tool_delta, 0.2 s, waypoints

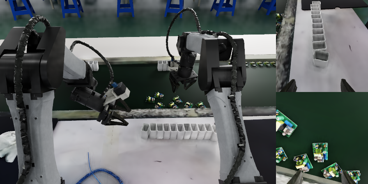R 184 523 632, -4 100 8, 94 1 35, 56. L -47 481 431, 85 51 -12, -12 -4 -99, 63. Camera 573, -1 65 76, 100 1 0

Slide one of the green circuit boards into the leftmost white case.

R503498510501496497499 L504502517492508506499
